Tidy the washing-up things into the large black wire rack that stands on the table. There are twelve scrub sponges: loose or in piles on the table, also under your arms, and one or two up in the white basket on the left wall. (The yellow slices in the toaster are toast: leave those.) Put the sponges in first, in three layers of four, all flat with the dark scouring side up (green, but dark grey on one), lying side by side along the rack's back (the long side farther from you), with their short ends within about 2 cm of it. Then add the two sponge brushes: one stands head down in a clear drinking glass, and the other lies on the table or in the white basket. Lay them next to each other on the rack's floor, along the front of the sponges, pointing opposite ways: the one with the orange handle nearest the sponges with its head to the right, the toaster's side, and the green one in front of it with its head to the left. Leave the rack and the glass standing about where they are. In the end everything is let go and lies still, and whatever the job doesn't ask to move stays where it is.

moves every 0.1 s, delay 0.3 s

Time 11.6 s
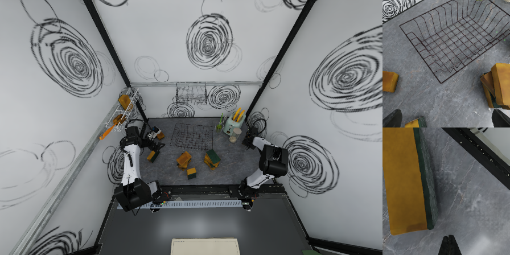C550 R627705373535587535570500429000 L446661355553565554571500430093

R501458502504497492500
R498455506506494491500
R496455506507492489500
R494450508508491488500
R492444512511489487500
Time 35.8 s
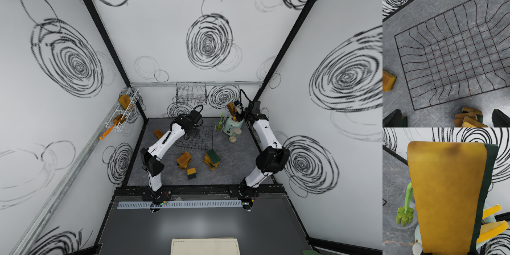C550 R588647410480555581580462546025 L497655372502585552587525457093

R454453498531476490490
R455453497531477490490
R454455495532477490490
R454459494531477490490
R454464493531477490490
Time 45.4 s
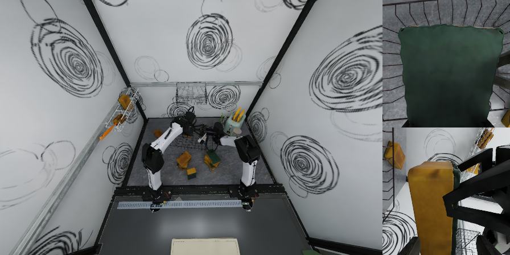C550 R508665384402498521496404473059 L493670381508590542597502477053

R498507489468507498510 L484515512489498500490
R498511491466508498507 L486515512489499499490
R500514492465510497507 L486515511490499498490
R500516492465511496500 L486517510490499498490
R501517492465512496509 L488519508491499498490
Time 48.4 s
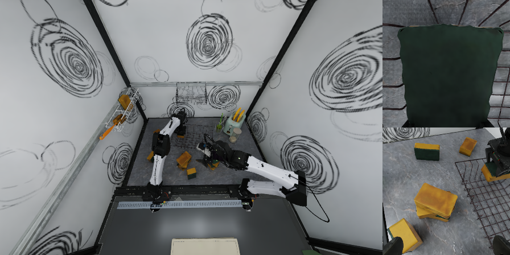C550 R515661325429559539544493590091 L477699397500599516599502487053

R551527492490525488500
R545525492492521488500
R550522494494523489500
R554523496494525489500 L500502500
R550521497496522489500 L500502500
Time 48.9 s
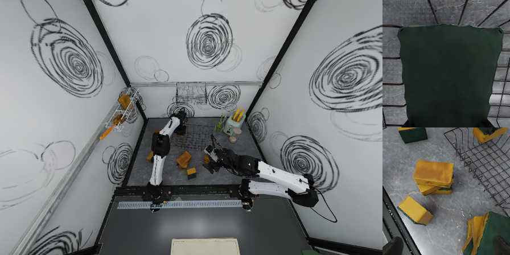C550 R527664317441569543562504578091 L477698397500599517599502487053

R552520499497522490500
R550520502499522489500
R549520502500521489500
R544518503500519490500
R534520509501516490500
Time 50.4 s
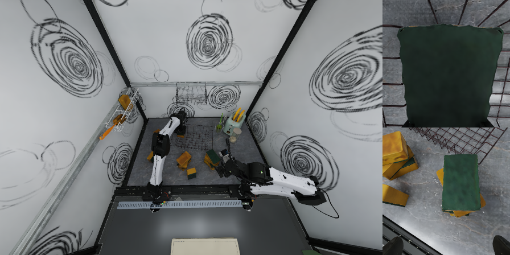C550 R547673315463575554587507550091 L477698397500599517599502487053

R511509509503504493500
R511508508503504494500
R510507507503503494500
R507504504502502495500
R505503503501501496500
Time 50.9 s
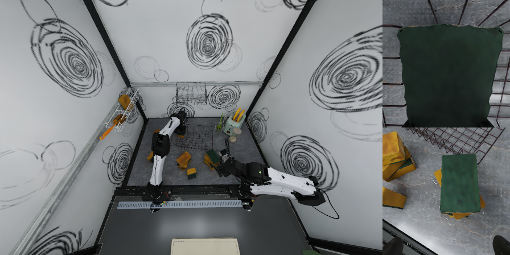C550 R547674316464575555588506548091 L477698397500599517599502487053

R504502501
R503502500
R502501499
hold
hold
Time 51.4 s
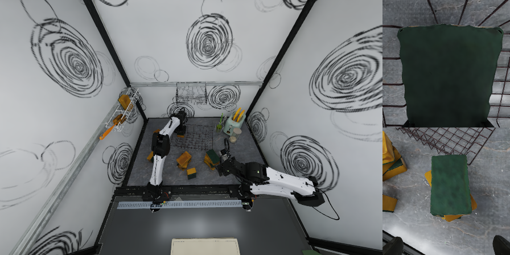C550 R549675318469575558589502545091 L477698397500599517599502487053

hold
hold
hold
R498507504 L501509501
R497514508500499501500 L503516503500500499490
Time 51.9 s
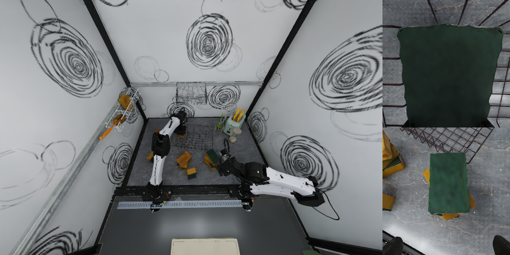C550 R550675318470576558589500546091 L477698398500599517599502487053

R493523514 L504527504
R486527517500496503500 L504533505500500498490
R480523518500495505500 L504533505
R476518518501495506500 L504532505
R475511515501495506500 L504527506
R477508513502495507500 L503522505
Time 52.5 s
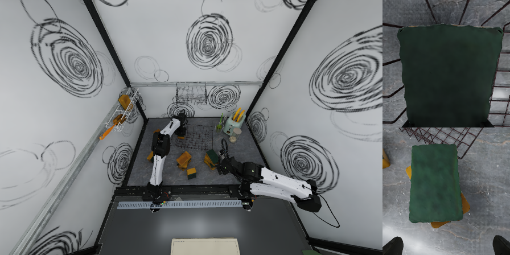C550 R552685323475578558590497543091 L477706397501599516599501487053

R481505510502496506500 L503518505
R484503508502497506500 L502516503
R486500505501497506500 L502514502
R488500504501498505500 L501512500
R490500502500498504460 L501510500499500500514
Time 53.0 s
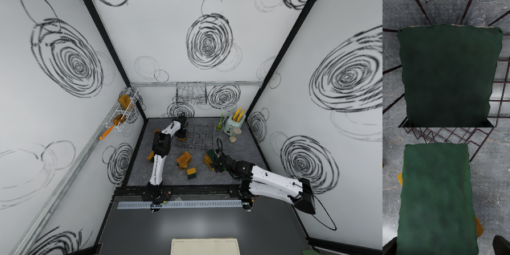C550 R547691328474578557589497545091 L478712399502598518599501487053

R491500501500498504460 L500508499499499500513
R492500501500498504460 L500507499499499500512
R493500501500498504464 L500506499
R493499500500498503465 L500496499
R493498499500498503465 L500488498
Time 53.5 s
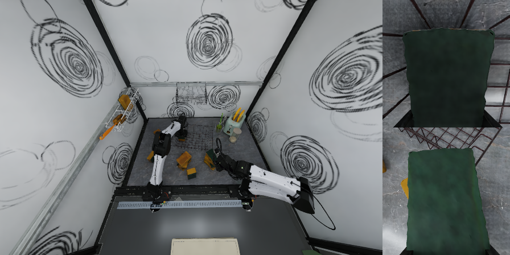C550 R546692329472577558589498546054 L478713399502598519599501487065

R494490499500499503465 L500473496
R496482499 L500459496
R497467498 L496448496501498500500
R498454498 L491442494502496499500
R492444505500502502490 L482443493503492500515
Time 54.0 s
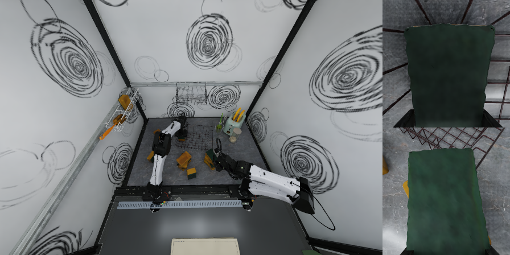C550 R546692329471577557589499546054 L478710398502598517599501487065

R489442510499504501490 L475444494504488500515
R484453516497507499490 L470455498504485500518
R482464519497509499490 L466465501503484501510
R484475521497511498490 L467473501503485501506
R483476524498512500490 L470478502503485501500
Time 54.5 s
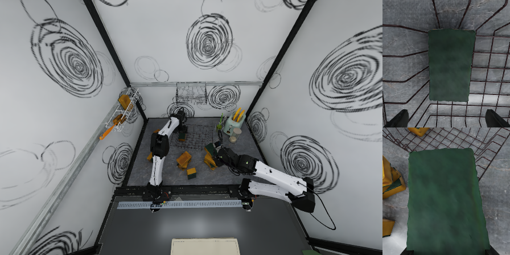C550 R540672332468574559589502546053 L475695398502598520600500491082

R481475527499512501490 L471478502504485501500
R479477529500513501490 L472478503505485501500
R478481530500513501490 L471479504506485502500
R477485531500513501490 L470480504506485502500
R478488532500513500490 L470483504505486502500
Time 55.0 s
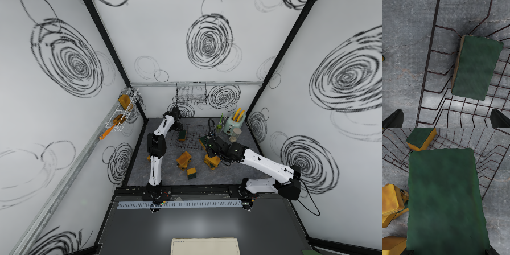C550 R530663342475577559593502537053 L465691399498598521600500508089

R477492533501513500490 L469486504505486502500
R477495533501513500490 L469489504505485502500
R478498533501514501490 L470489504505485502500
R479502533501514501490 L470489504506485502500
R479506534501514501490 L469488505506485502500
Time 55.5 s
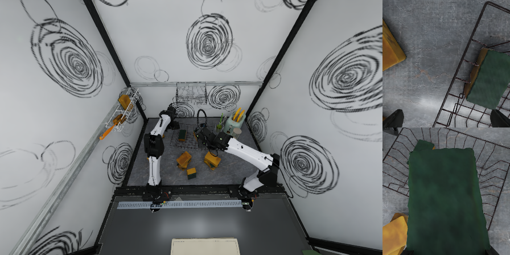C550 R516659356482577561597503525053 L455689400493597523597501525089

R480509533501513500490 L469489505506485502500
R482514532501513500490 L469490506507485502500
R483517532502513499490 L469492505506485502500
R485519531502513499490 L469492504506485502500
R486522531502513500490 L468491505507485502500
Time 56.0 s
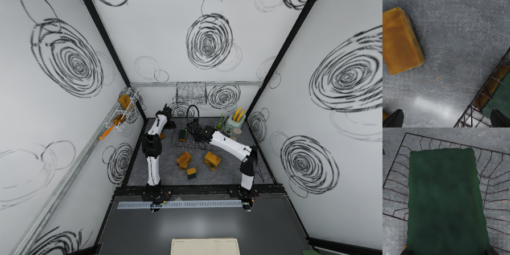C550 R504664369489577562599504513053 L446690402489596524592501539089

R488525529502513500490 L467493504506485503500
R490526528502512499490 L468493504506486503500
R491529527502512499490 L467494505507486503500
R493532526502511499490 L466497504506486503500
R496531523502511499490 L467498504506486503500
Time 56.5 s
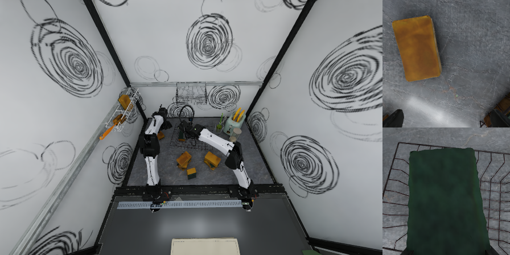C550 R496674380496577564600504501053 L436692402484596524585501553089

R500522517502509499490 L474494504506489503500
R501517514502507499490 L480498505504493502500
R503514510502505499490 L485501505503495502500
R502514510502504499490 L486504505502497502500
R502516510502504499490 L487507505502497502500
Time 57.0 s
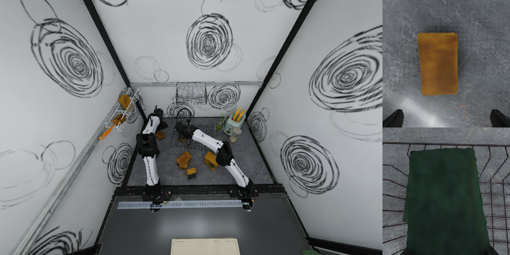C550 R493686387502577563600503493053 L428694403480595525578500563089

R503519509501504498490 L487509503500497502500
R504521507500504497490 L488509503
R504519506500503497490 L489509503
R504517506501503497490 L489511503
R503515506501503498490 L489512503
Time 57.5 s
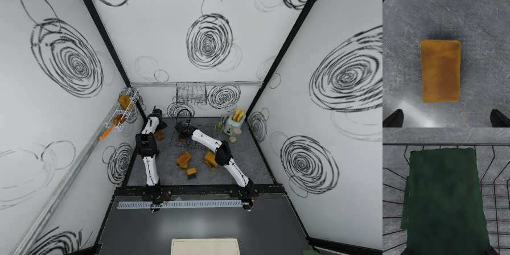C550 R492690390502577564600504492053 L425695404480594527577498564089

R504516506501503498490 L489512502
R504514504501503497490 L490512501
R504512503501503497490 L491511500
R504509503501503497490 L492509500
R504508503501503498490 L492508500
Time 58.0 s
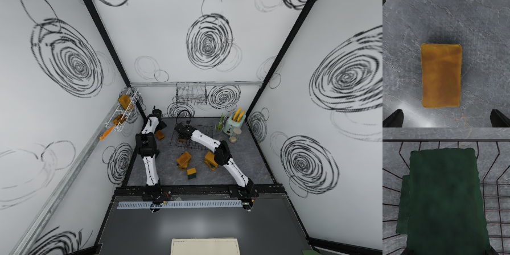C550 R492693391503577564600503491053 L424696405479594527576498565089

R504507503501503498490 L492508500
R504506503501503498490 L492508500
R503506502501502498490 L493507500
R502503502 L495503500
R502499501 L497500501
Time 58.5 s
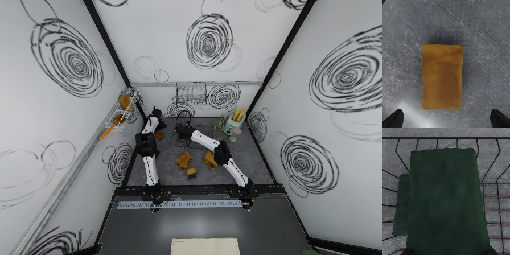C550 R492695391504577564599502490053 L424697405479594527576498565089

R501498501 L499498501
hold
hold
hold
R502506501499501500490 L498507503
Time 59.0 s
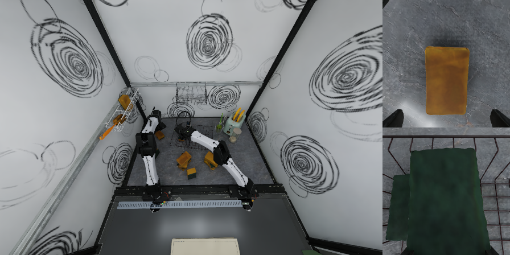C550 R493696392507576564599501489053 L422699405477594525575500566089

R503512502 L495515506
R504523503499502500490 L492527509
R505533503 L490538510
R502534503 L491540509
R499532503 L493536509
R495525503 L495526509
R495523502 L497519508
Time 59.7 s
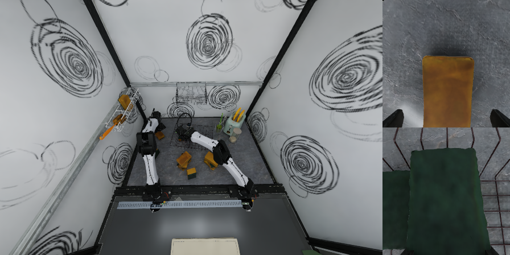C550 R496704393509577563599499487053 L419706408477594525575501566089

R495519502 L498515506
R496517501 L499514504
R497515500 L500512502
R499514499 L501510500
R500512498 L501508499500501498460
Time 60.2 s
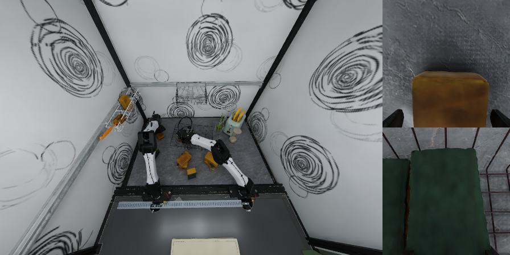C550 R495712394508577564599501486053 L417716411476594526575501566089

R499510498 L501507499500501498460
R499508498498500499514 L502507498499501498460
R500507498498500499513 L502506499499500498465
R500505498498500499511 L502506498499500498466
R499501498 L503505498499500498466
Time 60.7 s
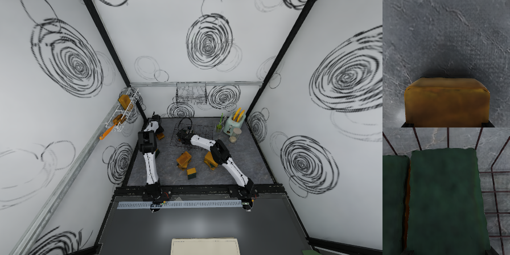C550 R495714394508576564599502486054 L416717411476593527575501566054

R499491498 L503496498
R499483497 L503488498
R499470496 L503473497
R499460494 L503459497
R501453498498500507505 L513445503505500496490
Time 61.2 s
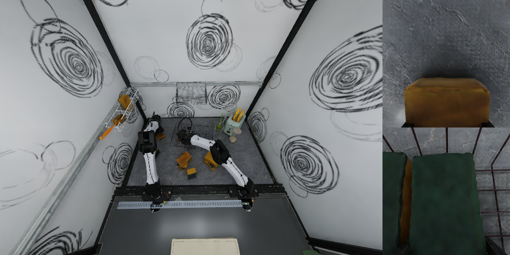C550 R495714394509577563599501486065 L416717411476593526575501566054

R505451502497501514505 L523436507510500494490
R507458503496501519511 L534438509514501492490
R507460506496502522508 L541439513518500490490
R502466506496501522500 L545444516519501489490
R496471505497499523508 L547452516520501488490
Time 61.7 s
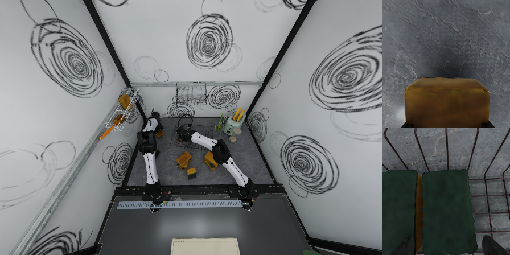C550 R496703395505579562598507483073 L418706413478593529575497566054

R494473504497498524508 L546458515519501487490
R494472503497498523500 L543461513518501487490
R494465506499498525505 L545457515520501486490
R495462506500497526505 L547453515521502485490
R495463504500497524500 L545452514521502485490
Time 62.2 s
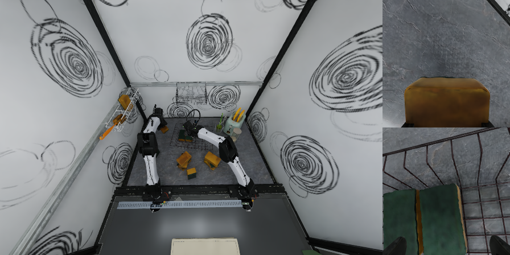C550 R501699398492581558594524478084 L431695417487589544575480563054

R495461505501496525500 L547451513521503484490
R495460505501496526500 L549451511521503483490
R496462502501495524500 L547452509520503484490
R497458502502495525500 L549451507520504483490
R497455501503494526500 L550449505520505482490
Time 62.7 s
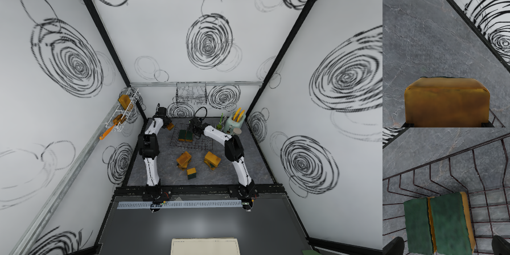C550 R504693402473579555585547475089 L446687421501581559572458556054

R497456500504494524500 L546450503519505483490
R498453499504493525500 L548448501519506482490
R499452498505492526500 L549447499519507481490
R500453496505492524500 L547449497518507482490
R502451494506491524500 L548448494518508481490
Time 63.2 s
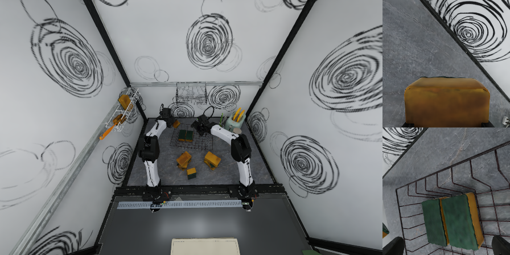C550 R509686404456572554572564473089 L461680422515570570566440546054

R503448492507490525500 L549447491518509481490
R502450489507490524500 L546448490517509482490
R505448486508489524500 L547447487518510481490
R507446484509487524500 L547446484518511480490
R506448483510487522500 L543448483516510481490
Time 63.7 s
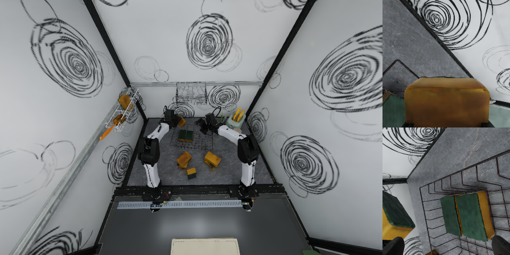C550 R515680404441561554557578474089 L474674420529558576558426534054

R509446479511486522500 L545446480516511480490
R511446473512485522500 L545445477517512480490
R510450471511485521500 L541449475516512481490
R512450467513484520500 L540449472515513481490
R512450463514482519500 L539449470515514480490
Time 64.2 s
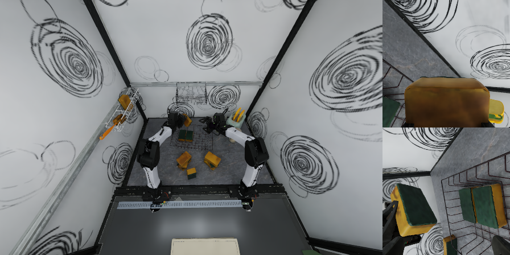C550 R522671401427544552540590480089 L488668415545544578547414521054

R513453460514482518500 L538450469515514481490
R514454457514481516500 L537451466514514481490
R514458453515480515500 L536451463514515481490
R514461448515480513500 L534452460514515481490
R508467458514483510500 L526455468513512485490
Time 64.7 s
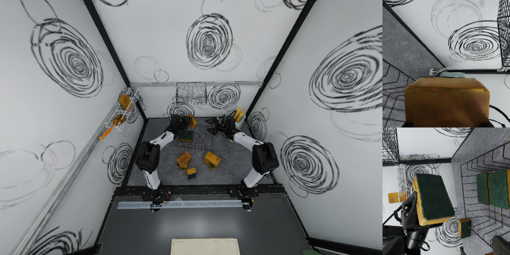C550 R533661391414523545521597489089 L502663406562527574532406508054

R507470456514483508500 L524456467513512485490
R508474453515482507500 L523458463512513485490
R511478448514482507500 L523460458512514484490
R509479455513484506500 L522461462511513486490
R499479465512486504500 L518461465511513487490
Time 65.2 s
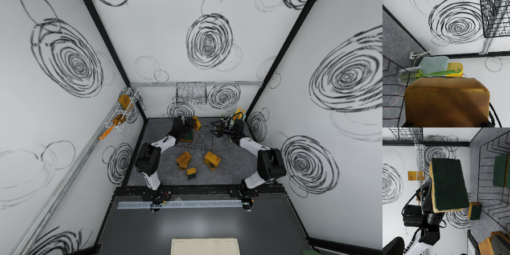C550 R538656379407510536510599499089 L510659398571515568521402500053

R491481473511488502500 L515463467511512488490
R488484478510489501500 L513465466510511488490
R489486480509491501500 L512467468509510489490
R489488481508491501500 L511467471509510490490
R490489482507492501500 L509467474509509491490
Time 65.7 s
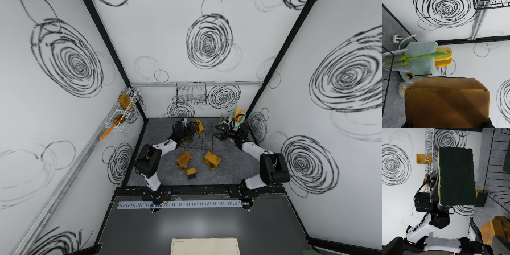C550 R541653370404503526505600506089 L516658388580505560510401494053

R491490483507493501500 L508468475509508491490
R491491483506493501500 L508470474508508492490
R491492483506493501500 L508471474508508492490
R492492484506493501500 L507471476508508493490
R494492486506494500500 L506471479508507493490
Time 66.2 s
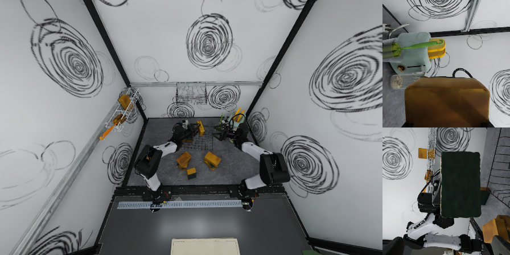C550 R539652369403502524504600509089 L518657384582500557505400492053

R495493487506494500500 L505472482507506494490
R495493487505495500500 L504473483507505494490
R495493487505495500500 L504474483506505495490
R495493487505495500500 L504474483506505495490
R497493488505495500500 L504477486506504496490
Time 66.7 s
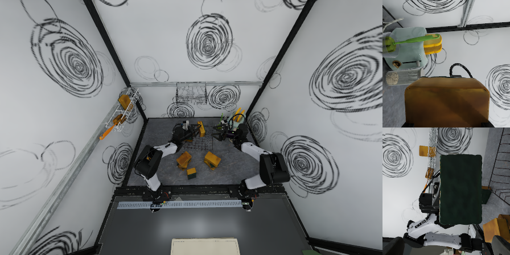C550 R538651368403501522503599510089 L519656382584497554503400490053

R498494491505496500500 L502485492504503497490
R499497495504498500500 L501496497
R500499498 L500503500
L500504501
L499504502
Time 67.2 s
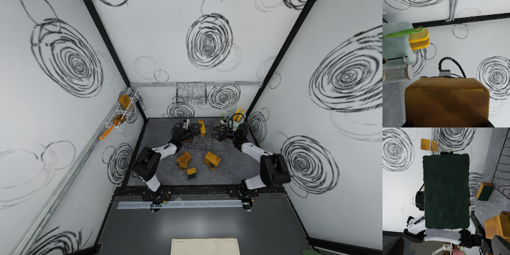C550 R537650365402500518502599514089 L520648377586489550497401484053

L499503502
L500503502
L500503501
L500503501
L500503501
L500503501
L500503501
L500503501
L500503501
L500503501
L500503501
L500503501
L500502501
L500502501
R492501498
R484501496499500499500
R476501496
R474502499
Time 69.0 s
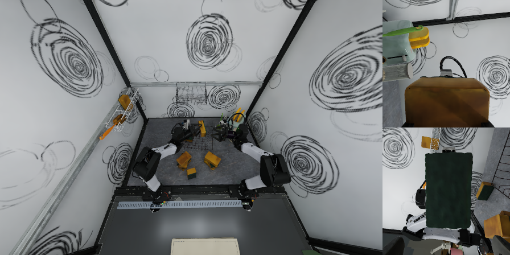C550 R537650364402500517502599515089 L520649377586490550497401485054

R477502505498503499500
R479501510498504499500
R481501512498504499500
R482500514499503500500
R488502513499503499500
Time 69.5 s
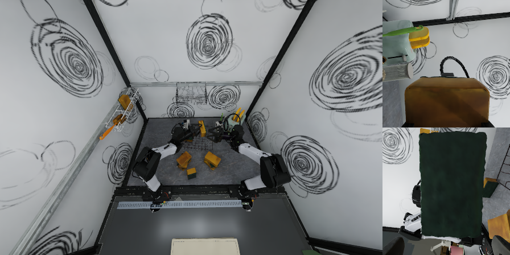C550 R527650361401500515503599515089 L520649377586490550497401485054

R489503512499503499500
R489501510
R489501509
R489502510
R489502510
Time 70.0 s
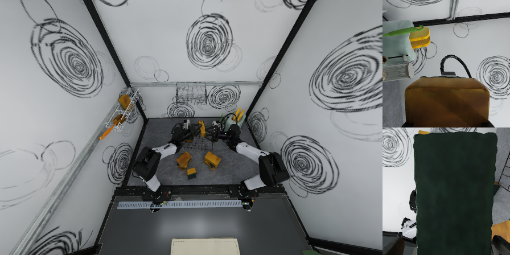C550 R523650362401501516503599515089 L520649377586490550497401485054

R491502510
R493502509
R494502509
R494502509499501500460
R494502508499501500460
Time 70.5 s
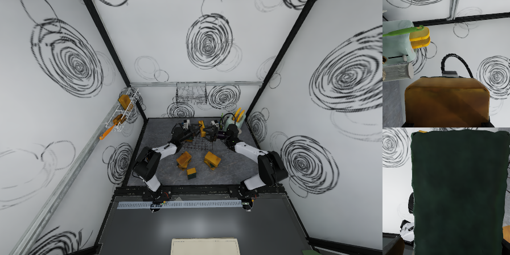C550 R520649363401501516503599515089 L520649377586490550497401485054

R494502508499501500460
R494498506500500500466
R494498506500500500466
R494498506500500500466
R494498506
